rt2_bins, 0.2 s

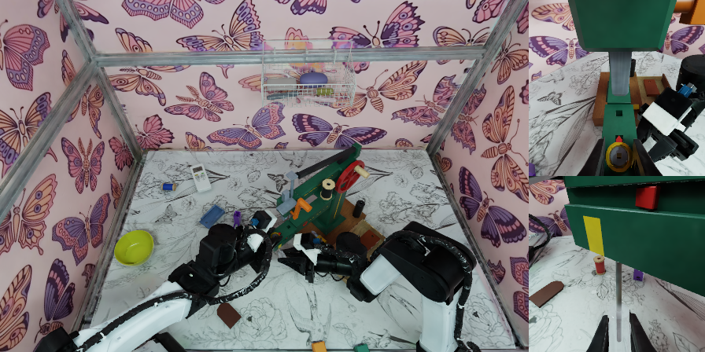R 256 31 91, 21 97 -15, 98 -21 -3, 17. L 261 55 202, 61 -73 -32, -77 -64 -1, 26. Camera -108 70 880, 64 1 -77, 0 -100 -2

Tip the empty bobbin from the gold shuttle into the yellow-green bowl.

0 128 128 128 128 128 128 249 128 128 128 128 128 128 183
